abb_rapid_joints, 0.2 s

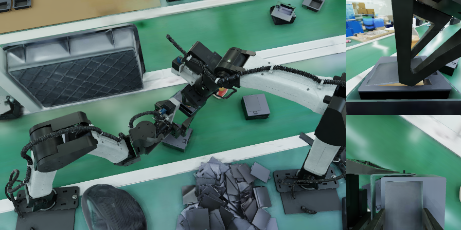R joints 53 105 93 -54 -4 11, 255 -61 157, 18 36 -92, 69 -71 -14, 45. L joints -69 121 48 69 -23 -1, 242 -39 115, 69 -72 -6, -72 -69 0, 82. Camera -148 7 884, 43 -1 -90, -7 -100 -2
T_ROB_R: MoveAbsJ [53.1,105.5,93.4,-54.4,-4.0,11.0], vmax, fine, tool0;
T_ROB_R: g_MoveTo 44.7;
T_ROB_L: MoveAbsJ [-69.2,120.6,48.2,69.0,-23.0,-1.3], vmax, fine, tool0;
T_ROB_L: g_MoveTo 82.4;

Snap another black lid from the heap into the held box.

T_ROB_R: MoveAbsJ [53.2,105.5,91.9,-54.2,-4.1,11.2], vmax, fine, tool0;
T_ROB_R: g_MoveTo 33.8;
T_ROB_L: MoveAbsJ [-69.2,120.6,48.2,70.6,-22.0,-1.0], vmax, fine, tool0;
T_ROB_L: g_MoveTo 60.2;
